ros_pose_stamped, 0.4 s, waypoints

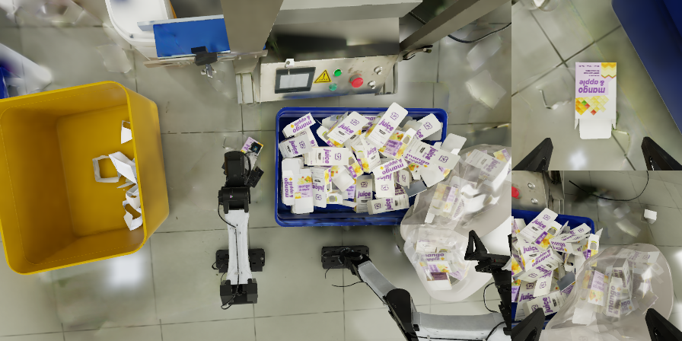R 218 -459 415, 75 -18 -64, -6 -98 20, 95. L 402 199 130, 32 -19 -93, -50 -87 1, 85. Camera 476 221 1063, -11 -6 -99, 0 -100 6
right_pose: {position: {x: 0.2179, y: -0.4592, z: 0.4152}, orientation: {x: 0.905, y: 0.013, z: 0.412, w: 0.103}}
right_gripper: {position: 0.0946}
left_pose: {position: {x: 0.4020, y: 0.1987, z: 0.1298}, orientation: {x: 0.948, y: -0.254, z: 0.183, w: 0.052}}
left_gripper: {position: 0.0845}

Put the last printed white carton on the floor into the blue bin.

right_pose: {position: {x: 0.2181, y: -0.4590, z: 0.4151}, orientation: {x: 0.905, y: 0.013, z: 0.412, w: 0.103}}
left_pose: {position: {x: 0.4362, y: 0.1826, z: 0.0420}, orientation: {x: 0.947, y: -0.254, z: 0.190, w: 0.058}}
left_gripper: {position: 0.0853}
